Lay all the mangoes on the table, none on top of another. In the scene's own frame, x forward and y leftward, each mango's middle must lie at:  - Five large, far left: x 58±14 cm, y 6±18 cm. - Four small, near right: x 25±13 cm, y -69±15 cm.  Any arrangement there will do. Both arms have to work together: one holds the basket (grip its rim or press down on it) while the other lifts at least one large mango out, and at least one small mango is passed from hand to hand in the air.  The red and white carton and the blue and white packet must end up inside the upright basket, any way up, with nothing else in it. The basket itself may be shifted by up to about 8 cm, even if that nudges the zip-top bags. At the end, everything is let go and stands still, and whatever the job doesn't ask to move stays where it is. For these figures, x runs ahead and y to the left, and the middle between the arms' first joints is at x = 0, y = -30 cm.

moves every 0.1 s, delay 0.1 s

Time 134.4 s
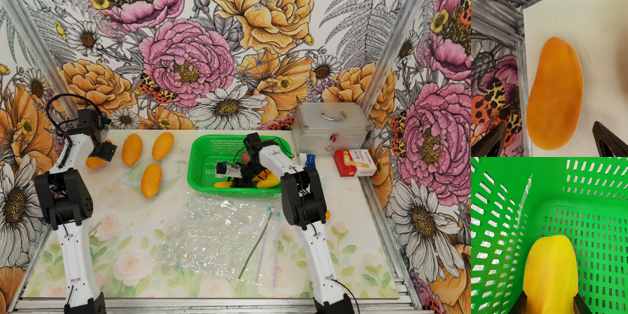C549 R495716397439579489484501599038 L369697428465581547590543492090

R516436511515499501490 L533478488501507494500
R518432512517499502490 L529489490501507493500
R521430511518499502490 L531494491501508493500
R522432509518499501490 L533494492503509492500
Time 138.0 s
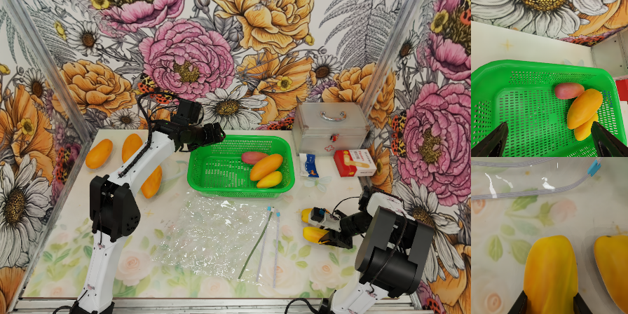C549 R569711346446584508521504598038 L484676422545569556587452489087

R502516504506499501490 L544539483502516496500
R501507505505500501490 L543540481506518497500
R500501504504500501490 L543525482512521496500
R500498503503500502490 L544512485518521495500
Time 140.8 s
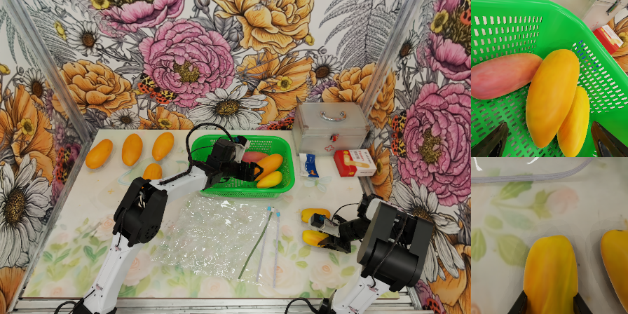C549 R570717347446583512521499598038 L518702410571554545569456443087

L500496502
hold
hold
L499502500
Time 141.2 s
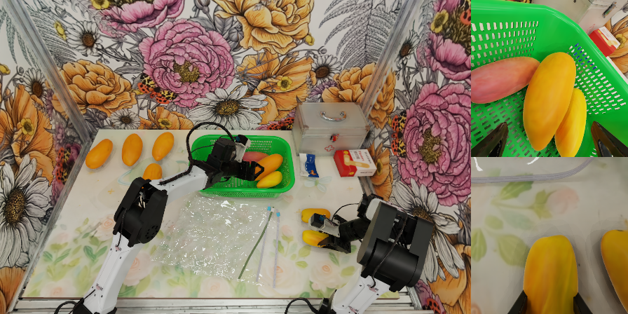C549 R569717347446583512521499598038 L518701411572552545568456442087

hold
L499502500
L499502500
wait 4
L509508505498501498500
L518515509496502495500
L518515508496503496500
L518517505495502497500
L518512503496502498500
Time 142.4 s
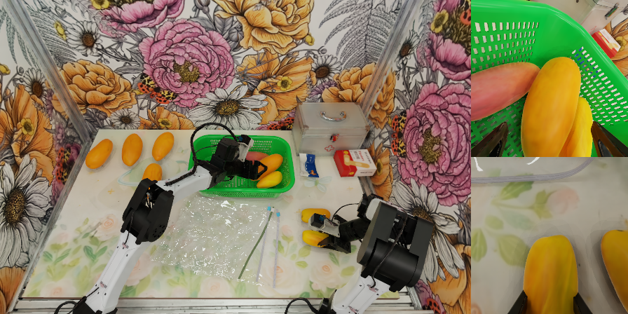C549 R569717347445583512521499598038 L522705414574551544566454441087

L520506504498502497500
L515505500497502498500
L512508499496501500500
L510509499496500500500
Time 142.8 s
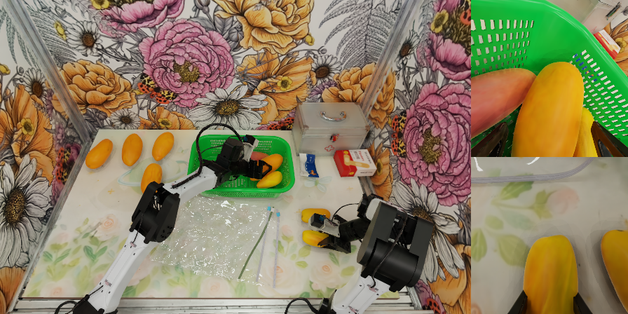C549 R569717347445583512521499598038 L527707417576549543564452440087

L510508500
L508509499497500501500
L508509499
L507508500
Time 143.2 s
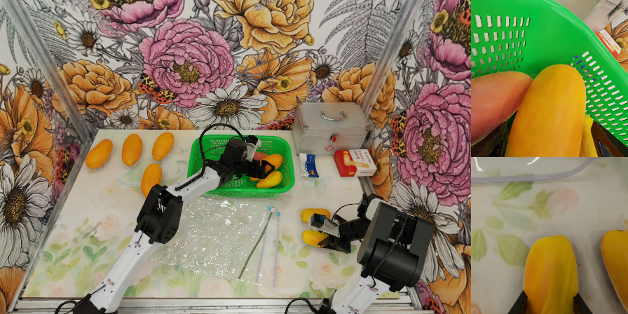C549 R569717347445583512521499598038 L530709418577549542564451440087

L507508500
L505508500
L503508499497499501500
L501507498497499501500
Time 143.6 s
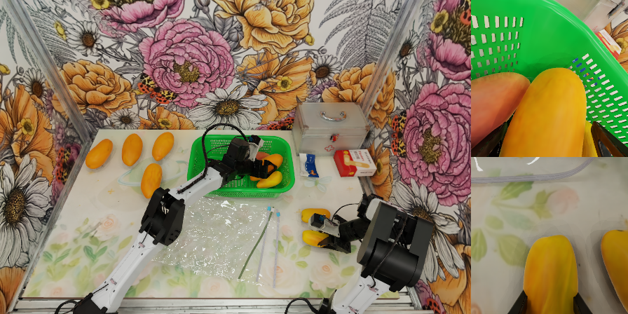C549 R569717347445583512521499598038 L532709419577548542563451440087

L500506498
L500505499
L500505499
L500505499
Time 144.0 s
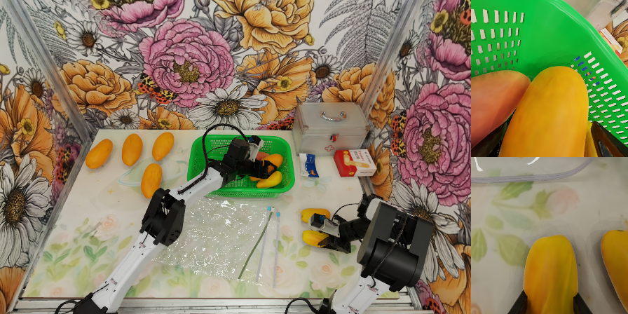C549 R569717347445583512521499598038 L532710419577549541564451441087

L500503499
L500502499
hold
hold
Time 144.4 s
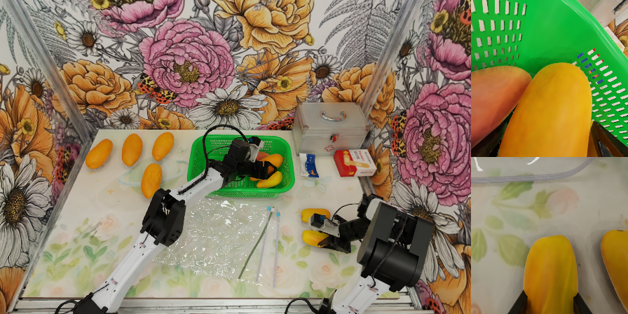C549 R569717347445583512521499598038 L532711418576550541564450442087

hold
L500500500500500500460
L500500500500500500460
L500499500500500500460
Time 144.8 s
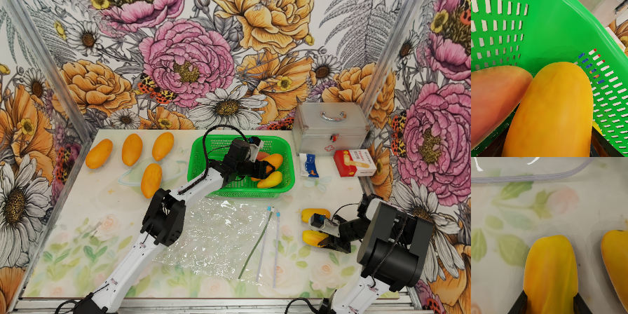C549 R569717347445583512521499598038 L532711418576550541565450442065

L500499500500500500460
L500499499500500500460
L500499499501500500460
L498493499
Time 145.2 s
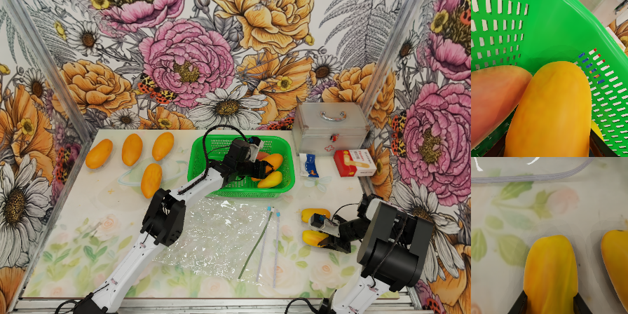C549 R569717347445583512521499598038 L532711418576550541565450442062

L496487498
L488473496
L481461494499499501490
L482460495
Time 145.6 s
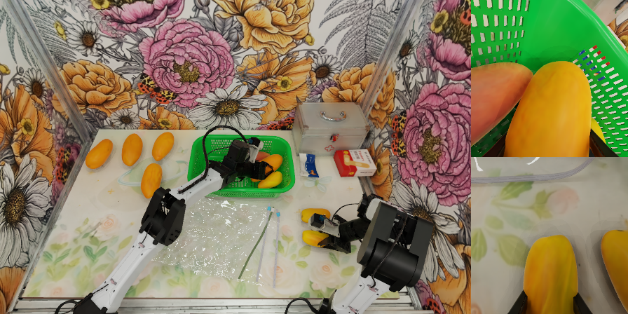C549 R569717347445583512521499598038 L531711417576551541565450442062

L479452497501499500490
L473446499503498499490
L464444500503496499490
L460439501504496498490
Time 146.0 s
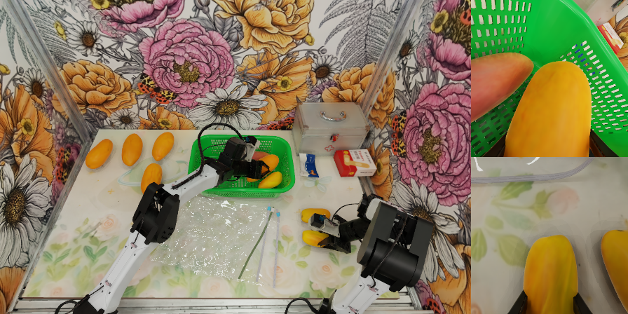C549 R569717347445583512521499598038 L526706414573555540567450446062

L460438502505496498490
L460442501505496498490
L459449499504496499490
L458454497503496500490
